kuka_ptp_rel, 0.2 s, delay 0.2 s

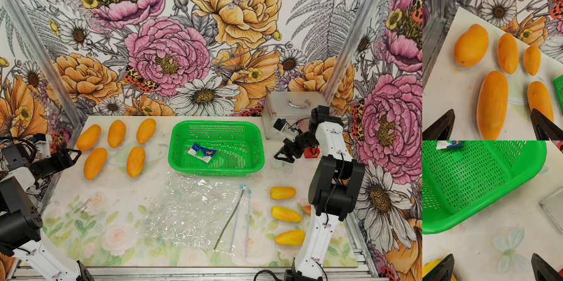R joints -15 122 107 -63 -33 -68, 466 -338 126, 33 47 -82, 83 -56 1, 89. L joints 35 106 68 -9 43 1, 438 470 122, 80 -27 -53, 2 -87 49, 89. Camera -136 -47 878, 65 -2 -76, -1 -100 1

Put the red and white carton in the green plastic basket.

R: PTP_REL {A1 -2.65, A2 -2.02, A3 -5.74, A4 7.25, A5 1.30, A6 -5.28}
R: GRIP(90.2)
L: GRIP(88.5)
